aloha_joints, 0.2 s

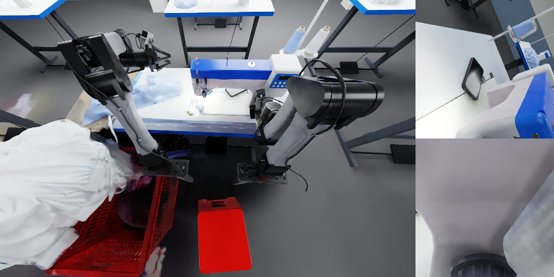R joints 1 103 8 82 7 -21, 352 -227 79, 97 -9 -24, 0 -93 36, 53. L joints 22 124 106 -57 77 16, 478 240 211, 41 -88 -23, -37 -40 84, 42. Camera -84 -2 561, 40 6 -91, 7 -100 -3
[0.386, 2.169, 1.859, -0.994, 1.338, 0.276, 0.45, 0.022, 1.803, 0.144, 1.428, 0.115, -0.363, 0.58]

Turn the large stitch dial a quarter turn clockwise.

[0.386, 2.169, 1.859, -0.994, 1.338, 0.276, 0.46, 0.021, 1.812, 0.148, 1.426, 0.118, -0.380, 0.59]
